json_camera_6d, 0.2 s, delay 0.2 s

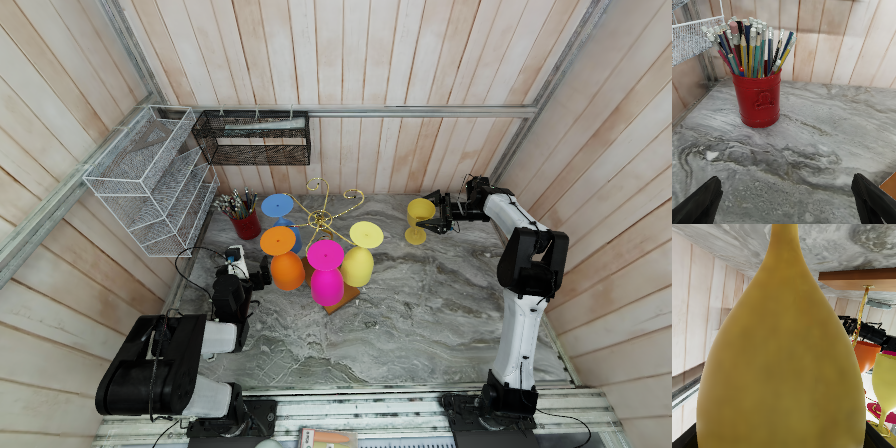R 263 -36 839, -96 2 28, -13 85 -51, 82. L -259 110 794, -7 -60 79, 99 -10 1, 93. Camera 801, 0 -63 -77
{"right": {"position": [0.263, -0.036, 0.839], "rotation": [0.249, 0.523, 0.815, -0.135, 0.852, -0.506], "gripper": 0.082}, "left": {"position": [-0.259, 0.110, 0.794], "rotation": [-0.076, -0.791, -0.607, 0.994, -0.105, 0.012], "gripper": 0.093}}

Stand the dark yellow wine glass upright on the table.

{"right": {"position": [0.263, -0.027, 0.842], "rotation": [0.161, 0.644, 0.748, -0.142, 0.765, -0.628], "gripper": 0.077}, "left": {"position": [-0.259, 0.110, 0.794], "rotation": [-0.076, -0.791, -0.607, 0.994, -0.105, 0.012], "gripper": 0.093}}
